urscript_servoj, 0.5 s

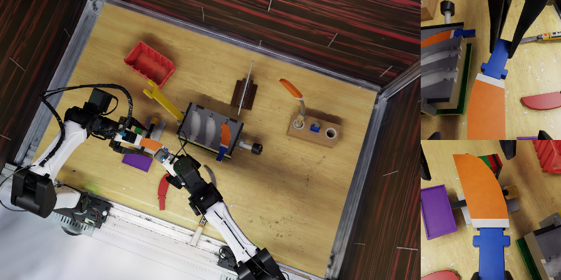R joints 54 84 55 -12 -3 -16, 234 42 169, 39 65 -65, 91 -38 17, 18. L joints -3 83 57 -55 59 88, 253 149 181, 4 -86 -52, -99 4 -13, 71. Camera 69 -144 1469, 20 7 -98, 33 -94 0
servoj([0.9441, 1.4696, 0.9635, -0.2098, -0.0603, -0.2734]) # right
rq_move(206) # right
servoj([-0.0570, 1.4481, 0.9958, -0.9551, 1.0237, 1.5426]) # left
rq_move(62) # left

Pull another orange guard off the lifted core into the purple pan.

rq_move(255) # right
servoj([-0.1113, 1.4513, 0.9637, -0.8299, 1.0057, 1.4542]) # left
rq_move(60) # left
